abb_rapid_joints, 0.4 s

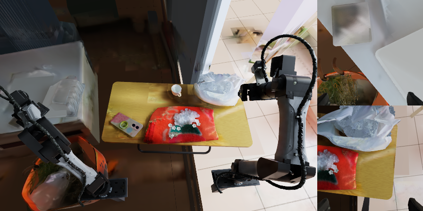R joints -13 76 99 -85 -7 -11, 270 -350 317, 49 1 -87, 0 -100 -2, 93. L joints 42 113 88 -33 -9 -11, 353 664 108, 28 47 -84, 83 -56 -4, 92. Camera -141 48 968, 51 -2 -86, -8 -100 -2
T_ROB_R: MoveAbsJ [-12.9,75.9,99.1,-84.6,-7.1,-10.8], vmax, fine, tool0;
T_ROB_R: g_MoveTo 93.2;
T_ROB_L: MoveAbsJ [42.1,113.4,88.0,-32.5,-9.1,-10.5], vmax, fine, tool0;
T_ROB_L: g_MoveTo 91.6;

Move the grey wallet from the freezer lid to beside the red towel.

T_ROB_L: MoveAbsJ [45.9,125.1,102.5,-32.7,-6.5,-9.3], vmax, fine, tool0;
T_ROB_L: g_MoveTo 93.2;
